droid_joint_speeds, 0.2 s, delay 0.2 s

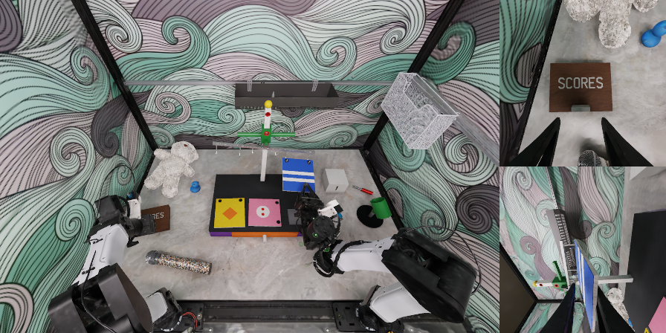R joints 43 92 24 73 46 96, 347 -136 202, 100 -4 7, 8 16 -98, 28. L joints 34 74 42 -30 11 18, 268 443 86, 49 11 -86, 22 -98 1, 57. Camera -55 59 792, 65 0 -76, 0 -100 0

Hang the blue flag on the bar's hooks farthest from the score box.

[-0.10, 0.30, 0.13, 0.03, -0.08, 0.19, 0.56, 0.00, 0.00, 0.00, 0.00, 0.00, 0.00, 0.41]
